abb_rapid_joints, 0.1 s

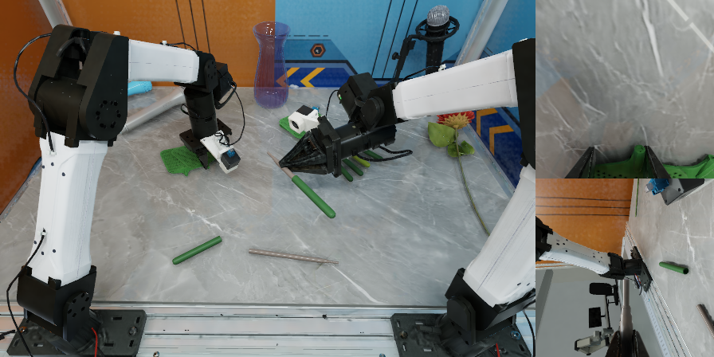R joints 22 99 60 -32 -76 17, 238 -31 156, -30 93 -22, 11 -20 -97, 9. L joints -22 128 100 -64 1 118, 393 145 15, -2 0 -100, -64 77 1, 35. Camera -157 -1 541, 68 1 -73, 1 -100 0
T_ROB_R: MoveAbsJ [21.7,99.4,59.6,-31.9,-76.4,16.8], vmax, fine, tool0;
T_ROB_R: g_MoveTo 8.7;
T_ROB_L: MoveAbsJ [-22.3,128.4,100.4,-63.5,0.5,118.3], vmax, fine, tool0;
T_ROB_L: g_MoveTo 34.7;

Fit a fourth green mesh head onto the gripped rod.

T_ROB_R: g_MoveTo 0.0;
T_ROB_L: g_MoveTo 26.6;
